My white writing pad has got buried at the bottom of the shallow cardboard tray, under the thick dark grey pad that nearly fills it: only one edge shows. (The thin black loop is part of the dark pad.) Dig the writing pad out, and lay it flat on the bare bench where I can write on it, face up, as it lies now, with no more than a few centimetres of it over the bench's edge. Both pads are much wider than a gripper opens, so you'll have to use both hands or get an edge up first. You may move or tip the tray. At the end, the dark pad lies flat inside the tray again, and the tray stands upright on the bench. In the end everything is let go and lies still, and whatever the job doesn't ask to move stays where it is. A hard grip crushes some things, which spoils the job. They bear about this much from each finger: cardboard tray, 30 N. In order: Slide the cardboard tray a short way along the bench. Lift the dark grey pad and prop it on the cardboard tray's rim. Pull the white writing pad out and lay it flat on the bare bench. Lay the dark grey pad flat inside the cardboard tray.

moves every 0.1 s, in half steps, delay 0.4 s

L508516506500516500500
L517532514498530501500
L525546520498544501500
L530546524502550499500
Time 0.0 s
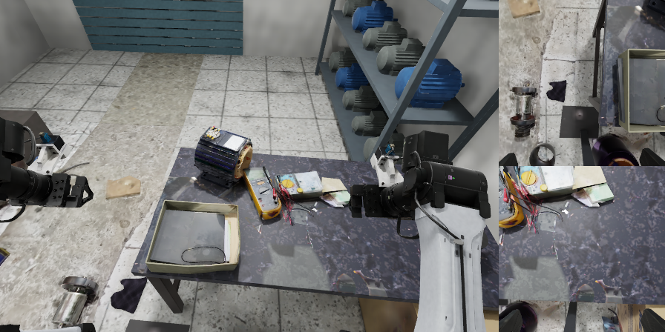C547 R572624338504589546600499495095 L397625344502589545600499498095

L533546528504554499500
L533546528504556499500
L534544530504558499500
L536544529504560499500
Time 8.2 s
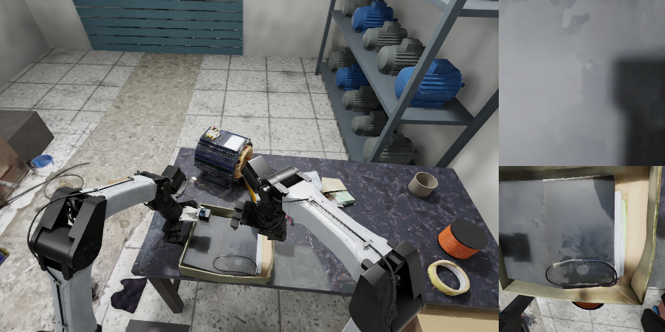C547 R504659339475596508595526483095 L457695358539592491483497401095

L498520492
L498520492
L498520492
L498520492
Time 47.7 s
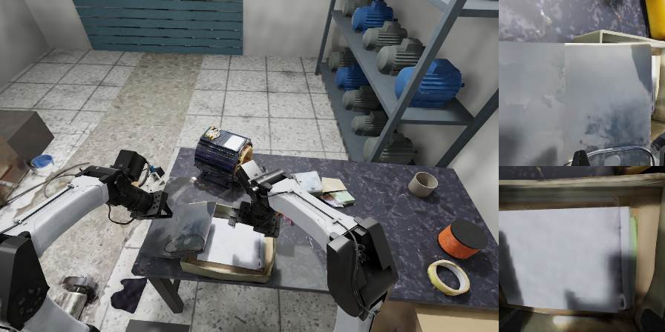C547 R503674348484598507597517481094 L445667357549586515587453485000

R499512482489500491500
R497506482491500492500
R495500483493500496500
R493496483493500498500
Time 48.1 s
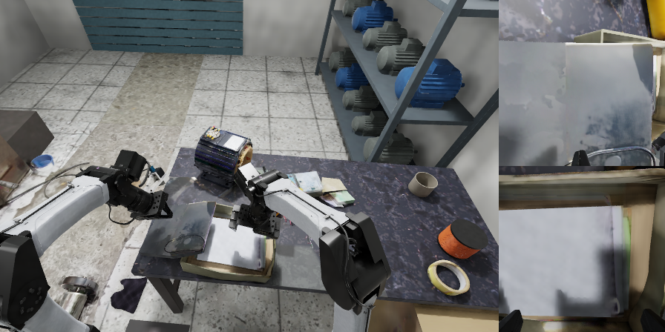C547 R504677348488599504597512481094 L445667357549586515587453485000

R494494485493502498500
R494494485493502498500
R493496483493502498500
R494498485494502500500
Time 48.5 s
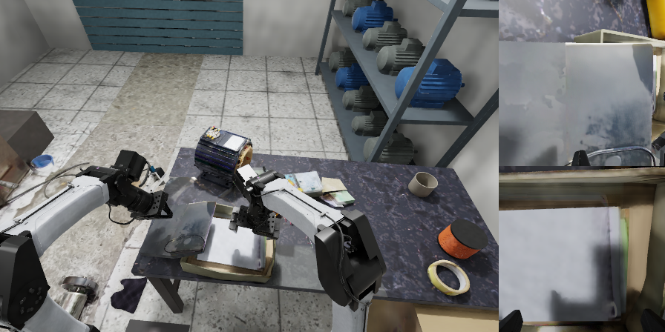C547 R505679348491600503598510482094 L445667357549586515587453485000

R496500487
R498500494
hold
R496500499
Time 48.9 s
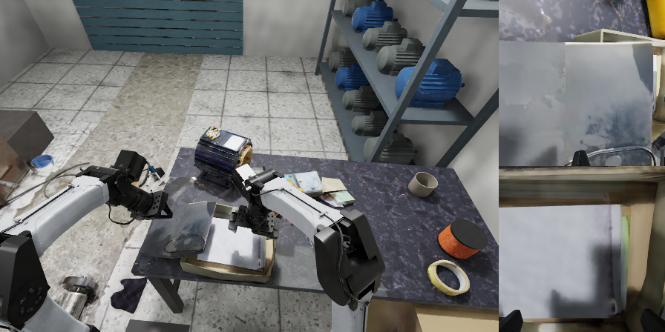C547 R504678347491600501598509483094 L445667357549586515587453485000

R496500499
hold
hold
hold
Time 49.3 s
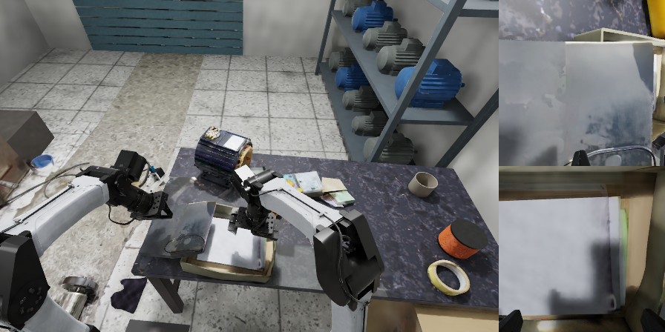C547 R504678346492600500598508481094 L445668357549586515587453485000

hold
hold
R512502498502500491477 L510518497
R524504497501500483477 L522538496
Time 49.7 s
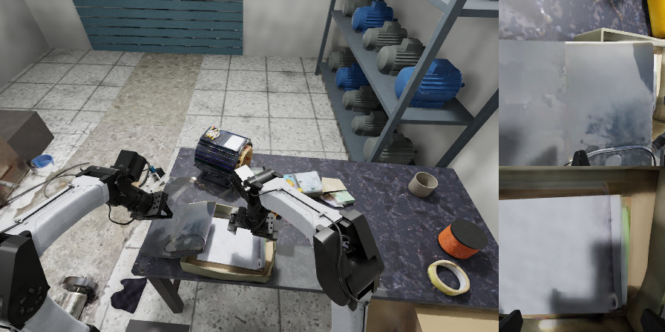C547 R504678346491600500598509481094 L445668357549586515587453485000

R534506496501500475464 L527552494
R543506496499500469476 L530556495
R548506494499500467465 L522544504
R551504495500500466476 L516534510506494500500
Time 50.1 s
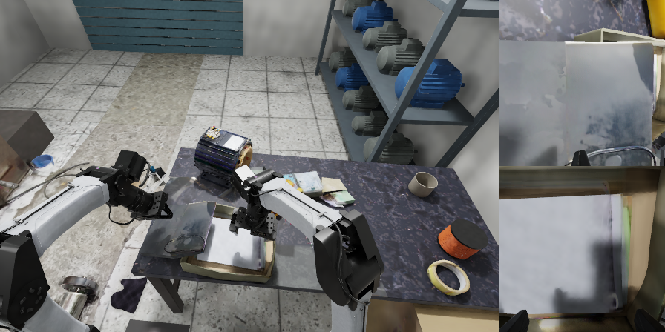C547 R504678346492600500598508481072 L446669357549586514587453484000

R552506493500500465470 L509530502501494502500
R552508493500500465482 L504534493495496504500
R548522494499500467490 L498540480489496505500
R546534494499500469500 L495546468484498509500
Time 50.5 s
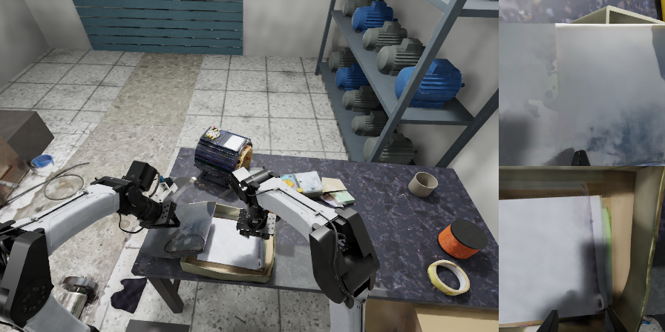C547 R509679345504600499598496481026 L450677355549586512587453484000

R542542494499500475496 L493544469484498509500
R539548490498500480500 L493544471484498509500
R528534496500500485500 L493544471484498509500
R523532501503500491500 L493544471484498509500
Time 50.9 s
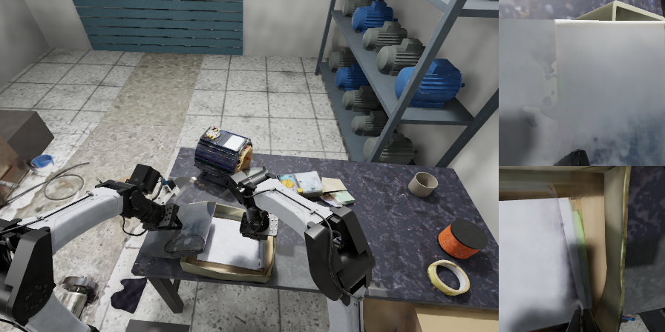C547 R513682345516599498597484481001 L451679354549586512587453485000

R522530504504500493500 L493544471484498509500
R523526501504500493500 L493544471484498509500
R522522504504500493500 L493544471484498509500
R522520504504500493500 L493544471484498509500
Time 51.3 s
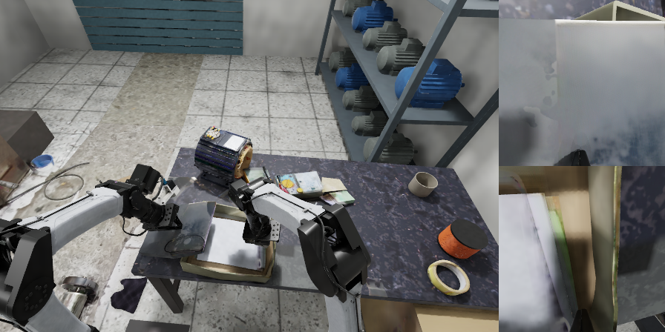C547 R516688343522598496596478482000 L451679354549586512587453485000

R521520502502498493500 L493544471484498509500
R521520502502498491500 L493544471484498509500
R520520503502498491500 L493544471486498508500
R520524503502500491500 L493544471484498509500
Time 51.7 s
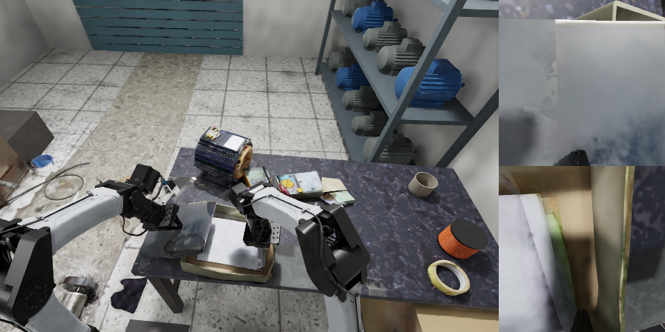C547 R517691343522598497596478482000 L451679354549586512587453485000

R521524500500500492500 L493544471484498509500
R521518500500500492500 L493544471484498509500
R521512500500498492500 L493544471486498508500
R521510500500500494500 L493544471486498508500
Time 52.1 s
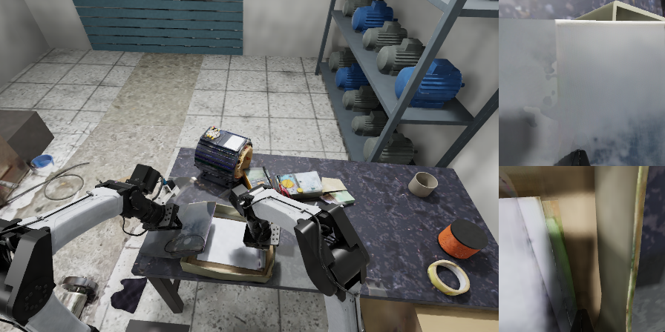C547 R517693343522598497596478482000 L451679354549586512587453485000

R521508500502500493500 L493544471484498509500
R521508500502500493500 L493544471484498509500
R521510500500500492500 L493544471486498508500
R521508500500500494500 L493544471486498508500
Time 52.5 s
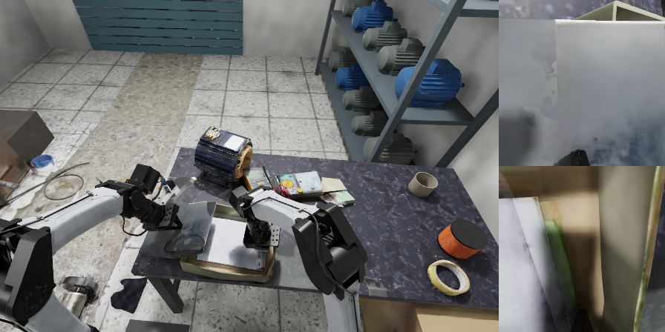C547 R517694343522598497596478482000 L451679354549586512587453485000

R519508501500498494500 L493544471484498509500
R516498499500500494500 L493544471486498508500
R513486500500500492500 L493544471486498508500
R521484500502500493500 L493544471486498508500
R529484498500500494500 L493544471484498509500
R527486498500500494500 L493544471484498509500
R526486496500500494500 L493544471486498508500
R522486496500498494500 L493544471486498508500
R519492494500498494500 L493544471486498508500
R519498494501498496500 L493544471486498508500
R517498495 L493544471486498508500
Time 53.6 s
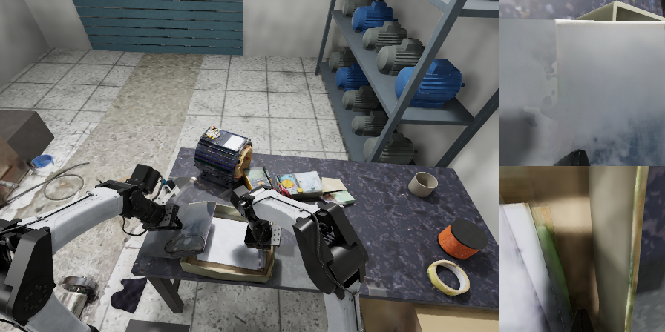C547 R518694343523597497595477481000 L451679354549586512587453485000

R516502497 L493544471484498509500
R511504503 L493544471486498508500
R511504503 L493544471486498508500
R511504503 L493544471486498508500
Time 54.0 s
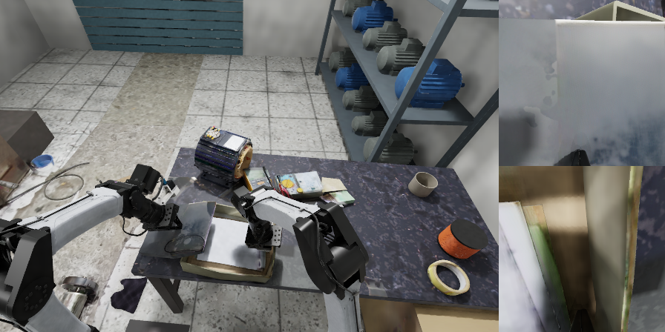C547 R519695342524597496595476481000 L451679354549586512587453485000

R511502503 L493544471486498508500
R513502502 L493544471486498508500
R513502500 L493544471486498508500
R513502500 L493544471486498508500
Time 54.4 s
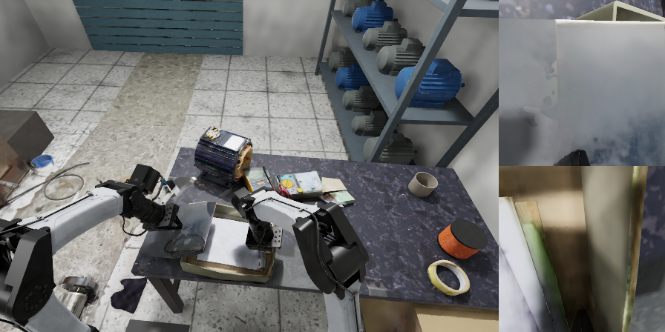C547 R519695342523597496595476481000 L451679354549586512587453485000

R513502500 L493544471486498508500
R513502502 L493544471486498508500
R513502502 L493544471486498508500
R501500504501498502500 L493544471486498508500
R492496507500498506500 L493544471486498508500
R478496509501500518500 L493544471486498508500
R462498511502500529500 L493544471484498509500
R453494516504498534500 L493544471486498508500
R445492519506498536500 L493544471486498508500
R442490524510496534500 L493544471486498508500
R452490521511496528500 L493544471486498508500
R454488520511496528500 L493544471486498508500
R449488524511498530500 L493544471486498508500
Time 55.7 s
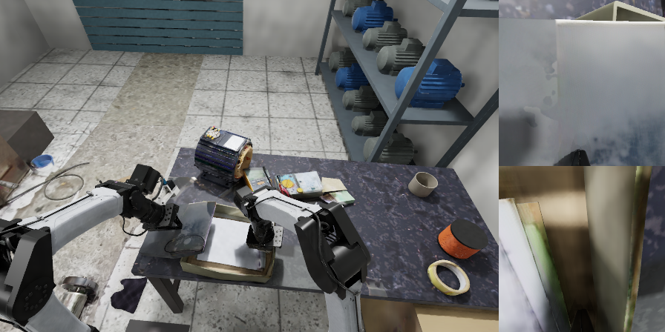C547 R517695343517598495596482481000 L451679354549586512587453485000

R443486525514498533500 L493544471486498508500
R437484527515496535500 L493544471486498508500
R432484531517496537500 L493544471486498508500
R433482533517496535500 L493544471486498508500
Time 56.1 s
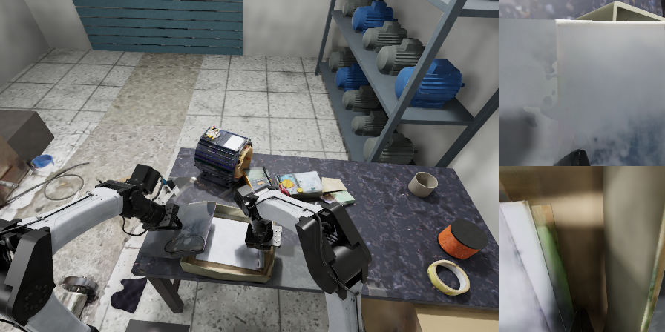C547 R516695343514599495597485481000 L451679354549586512587453485000

R436482532517496535500 L493544471486498508500
R436482532516496533500 L493544471486498508500
R436482532516496533500 L493544471486498508500
R439482533516498533500 L493544471486498508500
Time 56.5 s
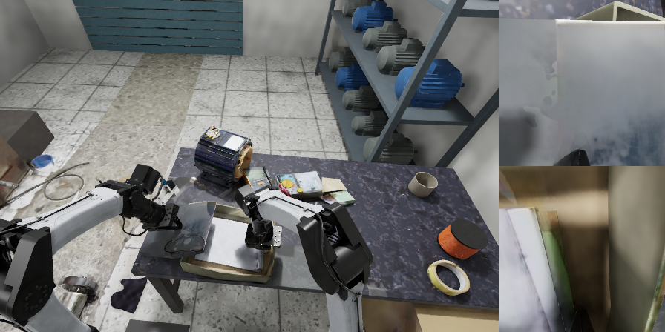C547 R516695343513599495597487481000 L451679354549586512587453485000

R439482533516498533500 L493544471486498508500
R439482533516498533500 L493544471486498508500
R439482533518498532500 L493544471486498508500
R439482533517498530500 L493544471486498508500
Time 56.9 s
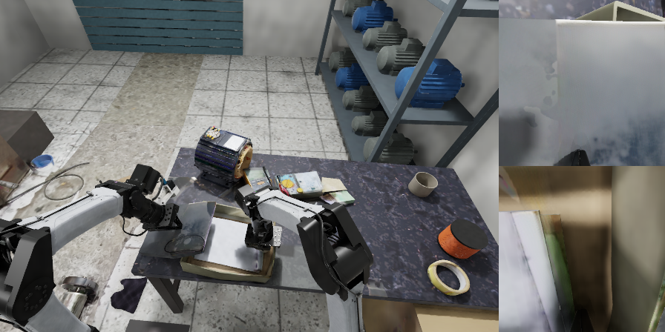C547 R516695343512599495597488481000 L451679354549586512587453485000

R465482517513498523500 L493544471486498508500
R492480502507500517500 L493544471486498508500
R489456499508500519500 L493544471486498508500
R489430499507500517500 L493544471486498508500
R486414502506498515500 L493544471486498508500
R486406502506498513500 L493544471486498508500
R485430500503498511519 L493544471486498508500
R486454494500498508519 L493544471486500508500
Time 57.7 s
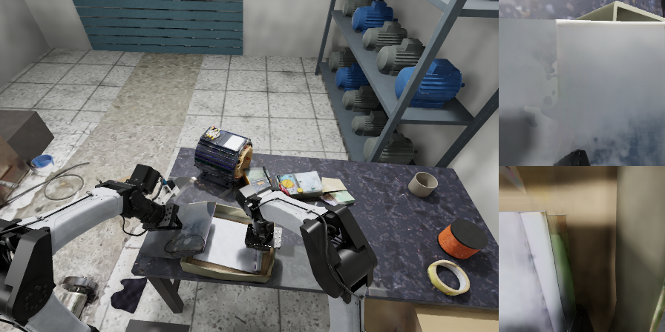C547 R514692342505600497598494481000 L451679354549586512587453485000

R481474491498498509537 L493544471486500508500
R476480497501500510524 L493544471486498508500
R468482499502500512536 L493544471484498509500
R463484503502500514524 L493544471484498509500
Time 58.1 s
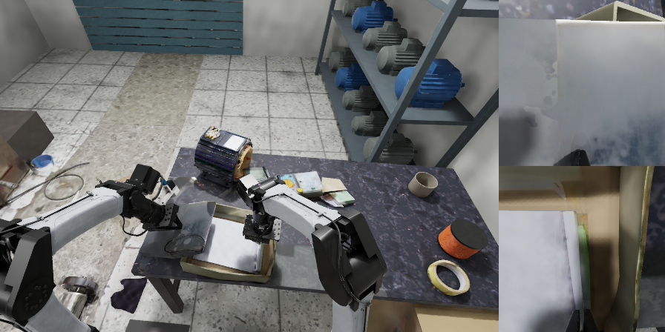C547 R512684344501600499598499481018 L451679354549586512587453485000

R460486506504500513536 L493544471486498508500
R461490508504500513525 L493544471486498508500
R468504505503500511518 L493544471486498508500
R479514506503500510506 L493544471486500508500
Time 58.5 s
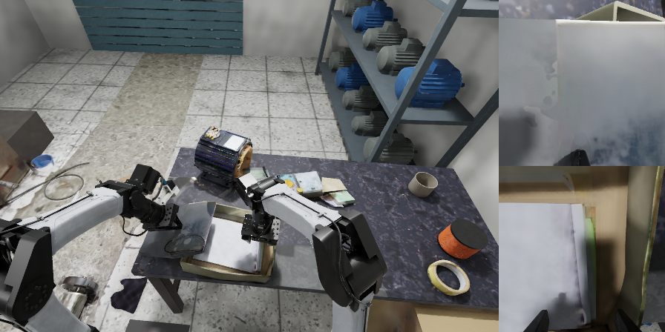C547 R509683343498600498598501481065 L451679354549586512587453485000

R487516504502500506500 L493544471486498508500
R494520500 L493544471486498508500
R497522497 L493544471484498509500
R499524496 L493544471486498508500
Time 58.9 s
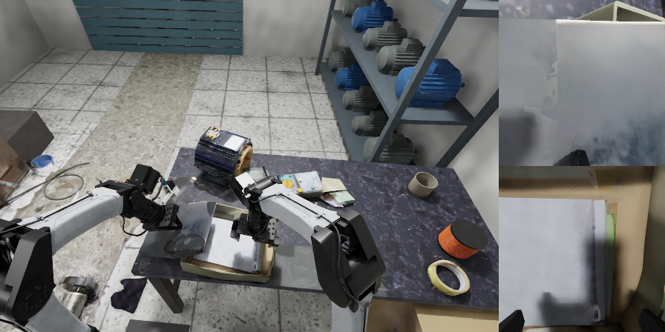C547 R505683344494600500598506481094 L451679354549586512587453485000

R501524496 L493544471486500508500
R499522498 L493544471486498508500
R499518498 L493544471486498508500
R498512501 L493544471484498509500
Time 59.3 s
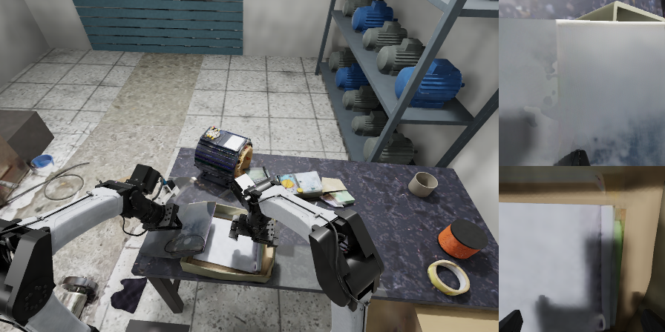C547 R505686344493600500598507481094 L451679354549586512587453485000

R499508498 L493544471486498508500
R499504498 L493544471486500508500
R499504498 L493544471486500508500
R499504498 L493544471486498508500
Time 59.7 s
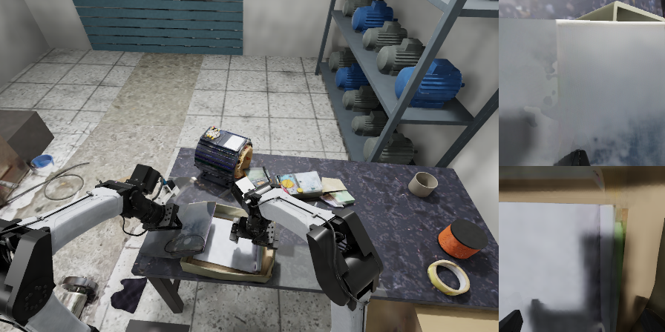C547 R505688344493600500598507481094 L451679354549586512587453485000

R499504498 L493544471484498509500
R499504496 L493544471484498509500
R501504496 L493544471486498508500
R499502498 L493544471486498508500
L493544471486498508500
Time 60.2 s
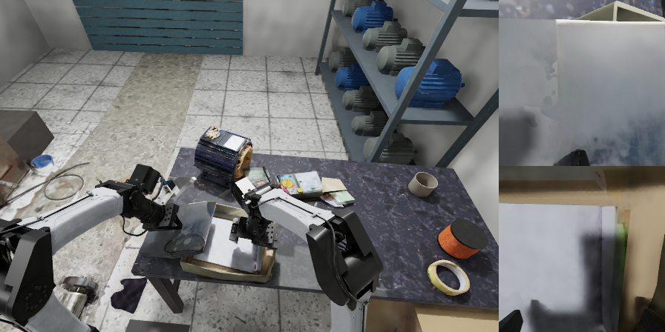C547 R505688344493600500598507481094 L451679354549586512587453485000

L493544471486500508500
L493544471486500508500
R499508502 L493544471484498509500
R499516502 L493544471484498509500
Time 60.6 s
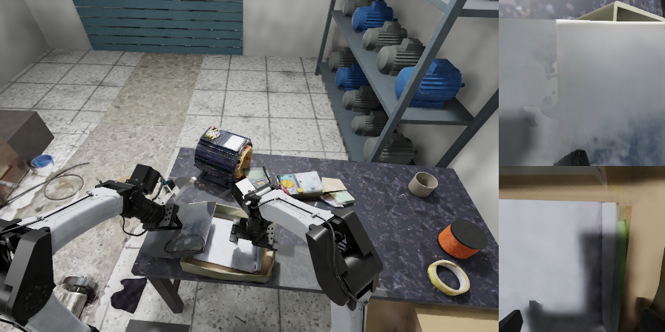C547 R505689344492600500598507481094 L451679354549586512587453485000

R498520501 L493544471486498508500
R499518498 L493544471486498508500
R498516501 L493544471486500508500
R499514502 L493544471486500508500
R499518502 L493544471486498508500
R500520500 L493544471484498509500
R498514501 L493544471484498509500
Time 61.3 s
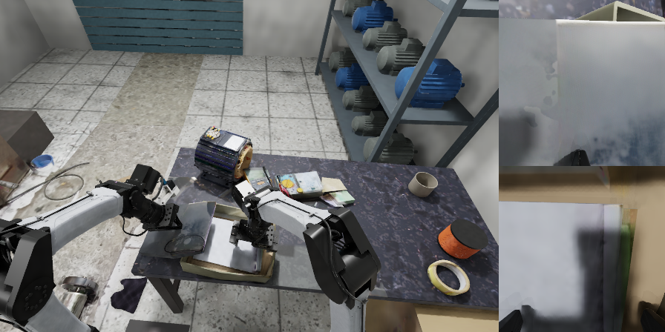C547 R505691344492600499598507481094 L451679354549586512587453485000

R500510500 L493544471486498508500
R501506498 L493544471486500508500
R501504498 L493544471486500508500
R503504497 L493544471486498508500
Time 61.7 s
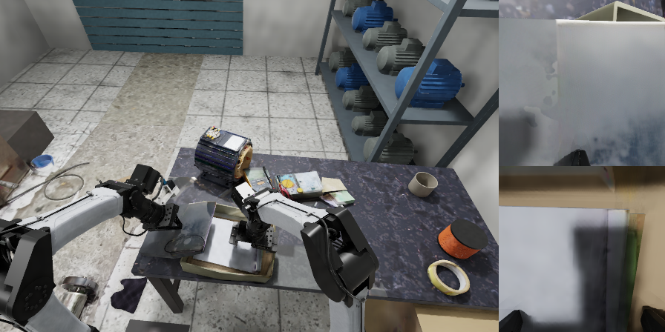C547 R504694344492600500598508481094 L451679354549586512587453485000

R503504497 L493544471484498509500
R503504497 L493544471484498509500
R503502497 L493544469486498508500
R503502497 L493544471486500508500
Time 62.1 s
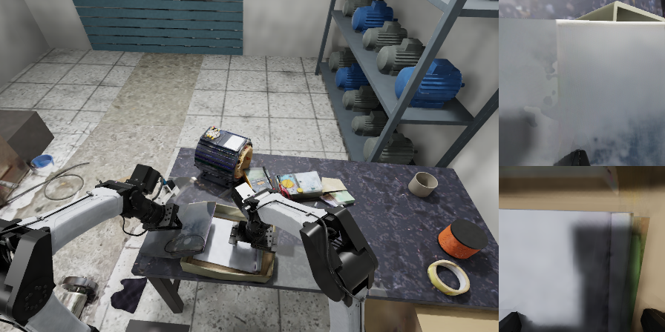C547 R504694344492600500598508481094 L451679354549586512587453485000

R503502497 L493544471486500508500
R503502497 L493544471484498509500
R503502497 L493544471484498509500
L493544471484498509500
L493544471484500509500
L493544471486500508500
R492500500502500506500 L493544471484498509500
R484498503502500512500 L493544471484498509500
R476494505503500516500 L493544471484498509500
R469492507503500518500 L493544471484500509500
R462490513506498519500 L493544471484500509500
R455488518507498523500 L493544471486498508500
R446484522508496527500 L493544471484498509500
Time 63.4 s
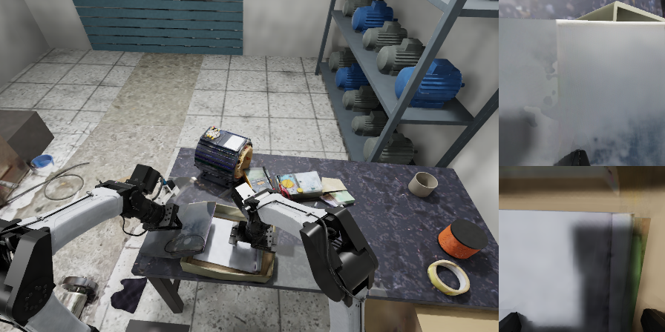C547 R504694344491600501598509481094 L451679354549586512587452485000

R439480527509496531500 L493544471484498509500
R437480527511496530500 L493544471486498508500
R431476529512494532500 L493544471486500508500
R426474532513494536500 L493544471484500509500
R422472534513494538500 L493544471484498509500
R417470537514492540500 L493544471484498509500
R419470537516494539500 L493544471484498509500
R419470537515492537500 L493544471484500509500
R422468538515492537500 L493544471486500508500
R422468538517492537500 L493544471484498509500
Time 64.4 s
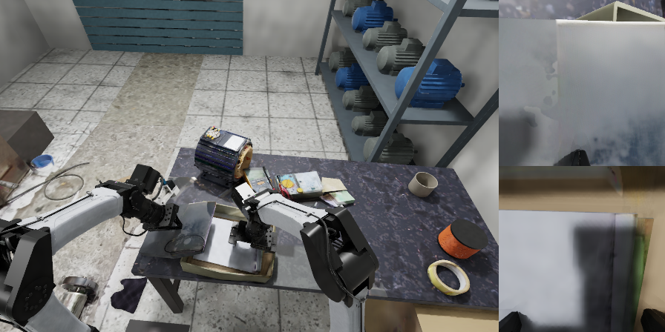C547 R503694345489599501598511481095 L451679354549586512587452485000

R422468538517492537500 L493544471484498509500
R422470538515494537500 L493544471484498509500
R422470538515494537500 L493544471484500509500
R422468538517494537500 L493544471486500508500
R422468538517492537500 L493544471484498509500
R422470538517492537500 L493544471484498509500
R422470538517492537500 L493544471484498509500
R422458532516492539500 L493544471484500509500
R423446527516490541500 L493544471486500508500
R424436525518486545500 L493544471484498509500
R423424521519484549500 L493544471484498509500
R425416522522478552500 L493544471484498509500
R429406529528476550500 L493544471486500508500
R432404531529474550500 L493544469484500509500
